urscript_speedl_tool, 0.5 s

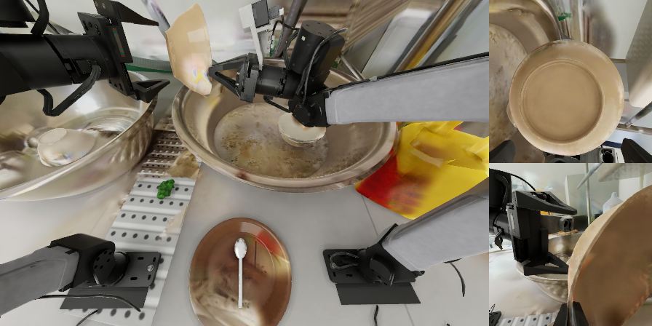R -60 140 343, -99 -12 11, 10 12 99, 4. L -173 115 349, 57 21 79, 12 -98 17, 92. Camera 462, 0 80 60, 100 -1 0

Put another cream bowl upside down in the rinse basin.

speedl(in_tool([-0.005, 0.001, -0.001, 0.01, -0.01, 0.01]), a=5) # right
rq_move(255) # right
speedl(in_tool([0.011, -0.006, 0.044, -0.04, -0.02, -0.03]), a=5) # left
rq_move(0) # left
